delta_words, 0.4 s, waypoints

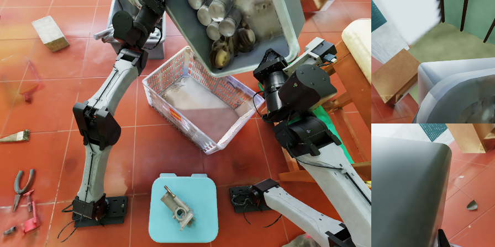R 249 318 338, 11 6 99, 79 61 -12, 16. L -51 281 564, 53 -51 68, 21 -70 -68, 16. Camera 709, 4 93 37, 100 -4 0

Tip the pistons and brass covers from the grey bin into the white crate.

R left 14 up 25 near 11 tipaway 16 cw 1 close 16 L left 27 up 35 near 36 tipaway 16 ccw 4 tipright 7 close 16
